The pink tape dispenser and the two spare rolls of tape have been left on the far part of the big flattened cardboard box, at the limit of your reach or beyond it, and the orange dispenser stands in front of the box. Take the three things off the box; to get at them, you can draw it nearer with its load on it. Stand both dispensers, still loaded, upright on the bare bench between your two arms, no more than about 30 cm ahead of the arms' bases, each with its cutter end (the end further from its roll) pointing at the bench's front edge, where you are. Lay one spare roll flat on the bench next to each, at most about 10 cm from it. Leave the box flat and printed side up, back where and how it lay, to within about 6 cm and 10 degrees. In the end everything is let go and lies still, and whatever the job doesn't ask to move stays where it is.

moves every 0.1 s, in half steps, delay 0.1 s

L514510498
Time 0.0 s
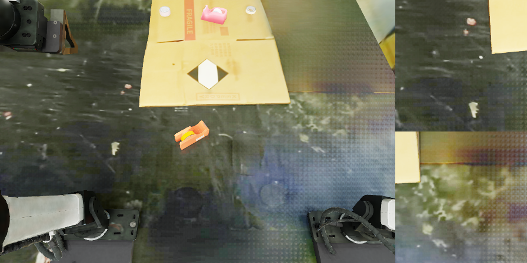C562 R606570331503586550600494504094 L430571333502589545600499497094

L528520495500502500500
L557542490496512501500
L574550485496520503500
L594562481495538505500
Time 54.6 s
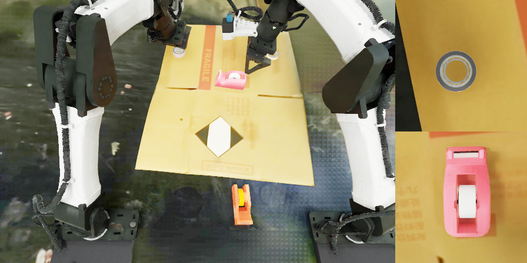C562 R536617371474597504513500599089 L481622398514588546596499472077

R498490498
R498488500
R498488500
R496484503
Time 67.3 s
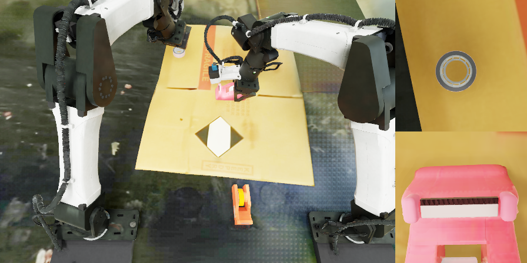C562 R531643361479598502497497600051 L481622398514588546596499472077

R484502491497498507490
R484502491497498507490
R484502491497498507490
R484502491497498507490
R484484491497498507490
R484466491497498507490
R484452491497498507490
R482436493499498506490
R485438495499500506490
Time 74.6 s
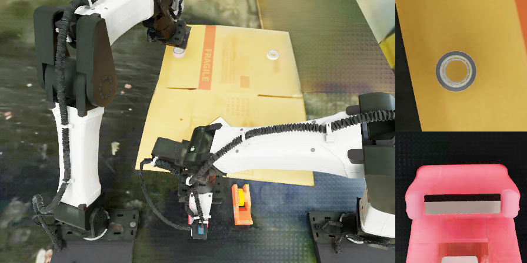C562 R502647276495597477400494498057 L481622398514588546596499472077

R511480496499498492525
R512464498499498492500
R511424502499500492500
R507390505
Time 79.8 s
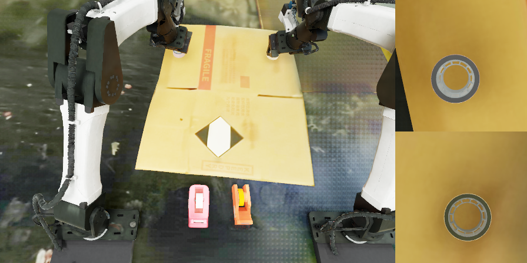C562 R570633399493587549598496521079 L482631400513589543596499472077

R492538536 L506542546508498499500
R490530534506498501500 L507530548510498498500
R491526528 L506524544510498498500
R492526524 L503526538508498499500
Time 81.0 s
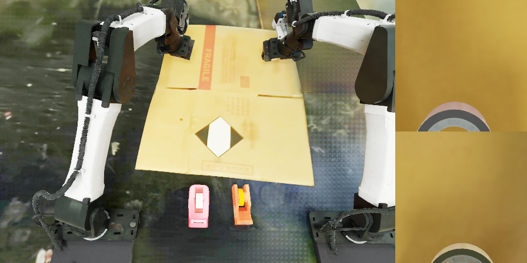C562 R569644407493585551598495521073 L484642408514588545596500472072

R497514494496498501490 L495518505500498502490
R497514494496498501490 L496518503498500500490
R497514492496498501490 L496518501498500500490
R497514492496498501490 L496518499496500501490
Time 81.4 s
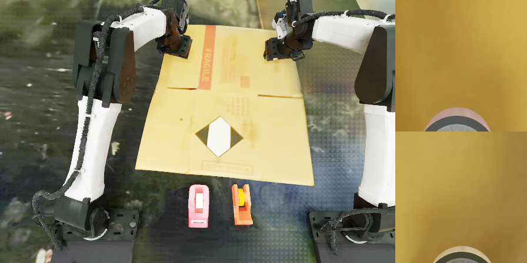C562 R569644408493585552598495521057 L484642409513587547596500473056

R497514492496498501490 L495518495496500501490
R499514492496498499490 L495516493496500501490
R501514492496498499490 L494516491494500501490
R498512490496498499490 L494516489494500501490
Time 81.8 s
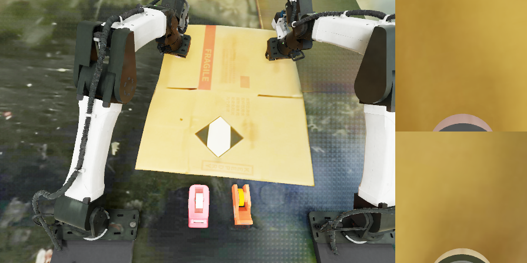C562 R569644408493585552598495520043 L484642410513587548596500473043

R500512490496500499490 L494516489494500501495
R500512490496500499495 L494514491494500501495
R501512492496500499495 L494514491494500501495
R501510492496500499495 L494514491494500501505
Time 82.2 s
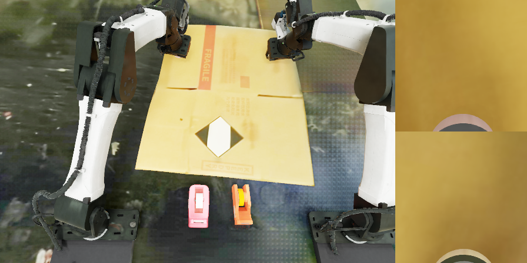C562 R569644408493585552598495520041 L484643410513587548596500473043

R501510492496500499505 L494514491
R503510491 L494514491
R503510491 L494512491
R503510491 L494512491
R501508492 L494512491
R501508492 L494512491
R501508492 L494512491
R503508491 L494512491
R503508491 L494512491
R501508494 L494512491
R503498483492500499500 L491504481491500504500
R505488473486500499500 L486494470485500505500
R505472471486500499500 L486476468485500505500
R505456469486500499500 L486460468485500505500
R505428462489498498500 L487430464489500504500
R505402460492496499500 L487402462492502503500
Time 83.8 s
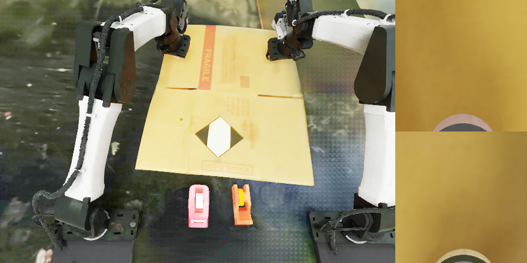C562 R569644406494587550598495521041 L483642408512589544596500473043

R500374443498490500500 L493372452504508499500
R494346434509486503500 L497340438511514496500
R479338427525476506500 L507334417523522494500
R462332436543468511500 L522330419536530487500
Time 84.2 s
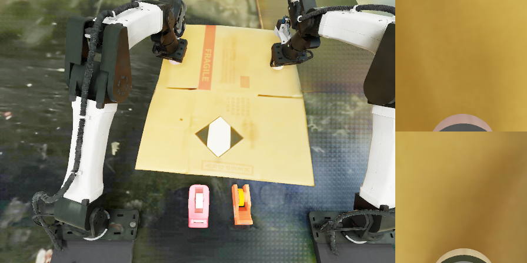C562 R571642393495593537597496524041 L480640397510593535596501471043

R450350426545462512500 L532350405540536485500
R439370422545456514500 L538370398538540485500
R434386414541452515500 L543388389534544486500
R437394410539452515500 L548396384532546486500
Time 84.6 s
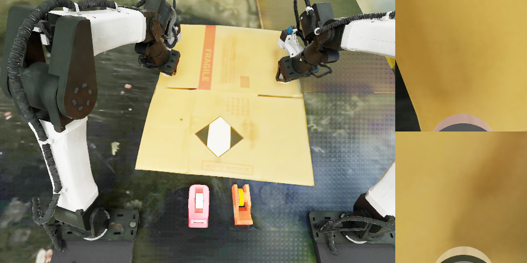C562 R569635370488593535592497538041 L477633375515593533592500460043

R439396409539452515500 L548400382530548484500
R438400405537452516500 L543404378530546484500
R439408397533452514500 L540412373526546485500
R442418391529452515500 L536422363522546486500
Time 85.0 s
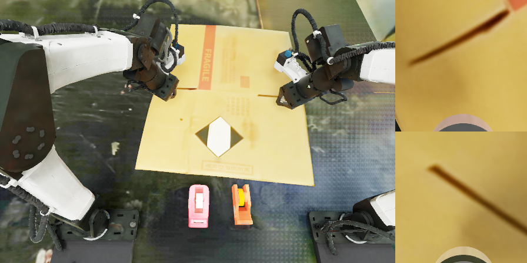C562 R563632346479592532582499557041 L478630351522593530582499443043

R449430377523452514500 L533434354516546487500
R455440364514454512500 L524446339510546490500
R457444361514454512500 L519452334506544491500
R455446366514456512500 L515456335504544491500
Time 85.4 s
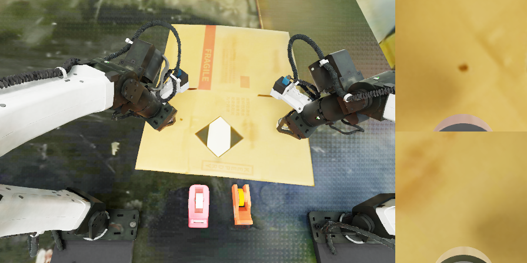C562 R558630323471592527567499574041 L480627327529592525569498428043

R458450367515458514500 L514458341506542491500
R458452371515458514500 L510462344506542491500
R459454375515462516500 L511464346508540490500
R458456380515468518500 L508468352508536488500
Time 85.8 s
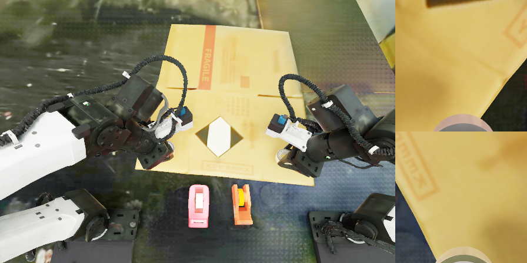C562 R552629298464592518544500590041 L481625301534592518551498414043

R451466399518476523500 L509484372510528486500
R442476417519484529500 L509500395512520486500
R443500455518494533500 L521520435513508479500
R435512487517502540500 L537530469513500471500
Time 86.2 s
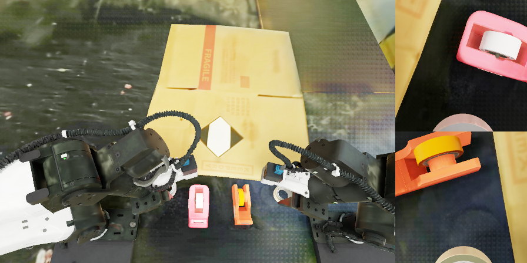C562 R549631276461592510521498598041 L483627279539591510529498404043

R438512515516510542500 L539530503512492467500
R435504524516510542500 L543522515514492467500
R436488526513508540500 L546504516514494467500
R436480526513506538500 L543494515513498469500
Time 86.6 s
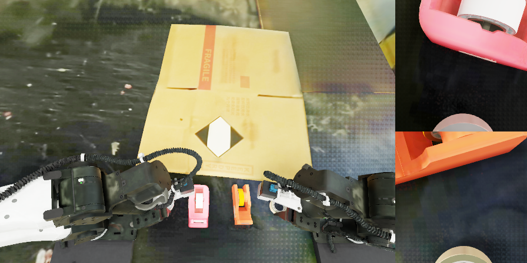C562 R550643273461591512521497598041 L481640275538592510530498404043

R437472524513504536500 L543484515511498470500
R439470523513504536500 L541482515511498472500
R439466523512504534500 L541482513511500474500
R447470522510504531500 L539482511510500476500
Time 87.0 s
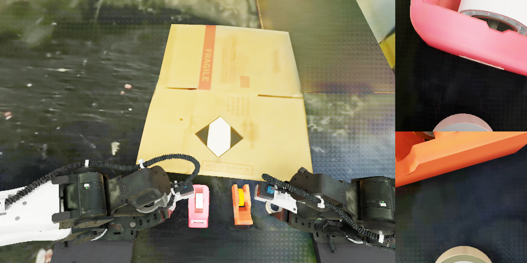C562 R548647273458590513522497598041 L482644275541591512530499405043

R455476518509504527500 L537482512510498476500
R462482515508504523500 L535484512510500476500
R475486511507504517500 L528482509509500480500
R489492508504504509500 L518484507506500487500
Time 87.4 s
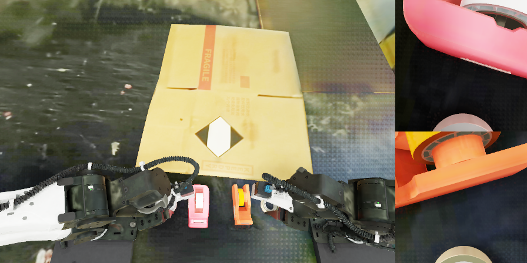C562 R545647274453587514522496598041 L483646275542590512530499405043

R493492507503504506500 L513484504506500489500
R495492507503504506500 L513484504506500489500
R495492505503504506500 L515484503506500489500
R495492505503504506500 L513484506506500489500
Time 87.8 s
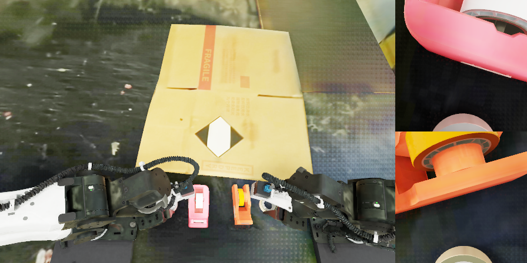C562 R544647274452587514522496597041 L483646275543590512530499405043

R495492507503504506500 L513484506506500489500
R497492507503504506500 L513484504506500489500
R497492507503504506500 L511486504504500491500
R497492505503504506500 L511486504503500493500
R497492505503504506500 L511488504
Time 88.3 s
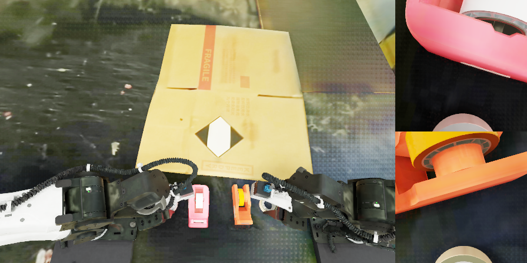C562 R544647274452587514522496597041 L483646275544589514530500405043

R497492505503504506500 L509490503
R497492507503504506500 L511490502
R497492507503504506500 L509490503
R497492507503504506500 L509490503
R497492505503504506500 L511490502
R497492505503504506500 L509490503
R497492505503504506500 L509490503
R497492507503504506500 L509490503
R497492507503504506500 L508492501
R497492507503504506500 L506496501
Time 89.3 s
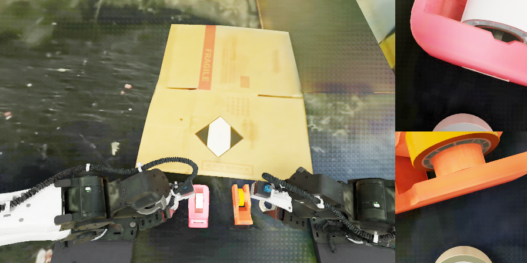C562 R544647274452587514522496597041 L484645276545588514530500405043

R497492505503504506500
R497492505503504506500
R497492505503504506500
R497492507503504506500
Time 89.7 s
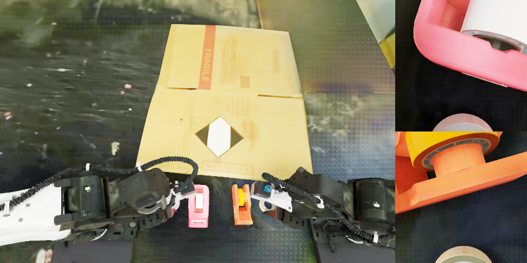C562 R544647274452587514522496597041 L484645276546588515530500405043

R497492507503504506500
R497484507503504506500 L500504498
R497478505503504506500 L500508498
R495476505503504506500 L500510498
R495474505503504506500 L498512498
R495476507503504506527 L493514497498500502527
R495476507503504506527 L489516496499500504527
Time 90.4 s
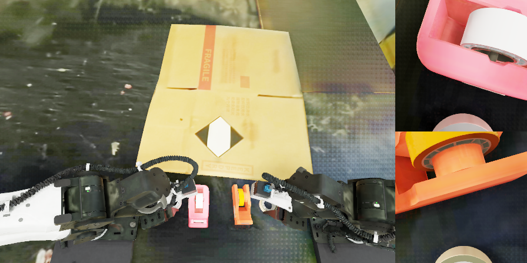C562 R544647274452587514522496597046 L486644276548586515530500405048

R495476507503504506517 L487516496499500506516
R493476507503504508500 L487518496497500507500
R493478507503504506500 L487518496497500507500
R487478508503504508500 L487518496499500506500
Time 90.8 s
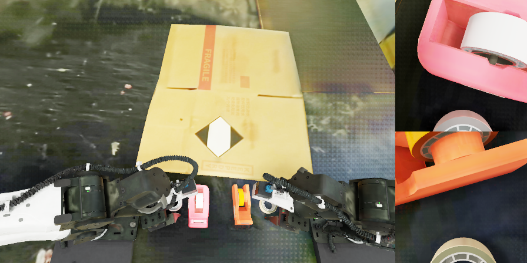C562 R546647274454588514522496597067 L486644276548586515530500405069

R483462507504502509500 L487502494
R483448507504502511500 L487482496
R485420507504510509500 L487450496498498502500
R491404506503518508500 L485422497499494504500
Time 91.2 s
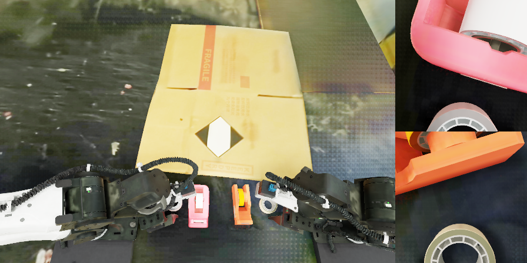C562 R548644274456588515524496597067 L484645276546588514530500405069

R505416507498544498495 L481414509496470509495
R524440512494568491495 L467428518491448520495
R544472520489588484490 L445464534487426529490
R556488529487598482490 L431486545484414535490
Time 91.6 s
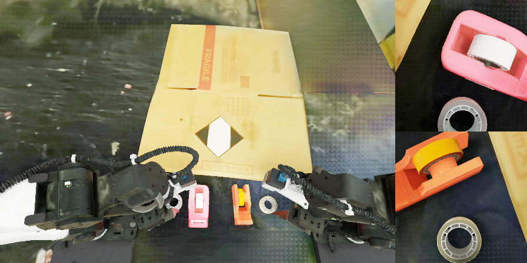C562 R549632275460589522542496591061 L485632277545588518542498409063

R559496534483604485490 L425496556481408532490
R559494532484604489491 L426494562481404528490
R552496531482604493490 L434494561480404524490
R548498528481602495491 L440496551477408520490
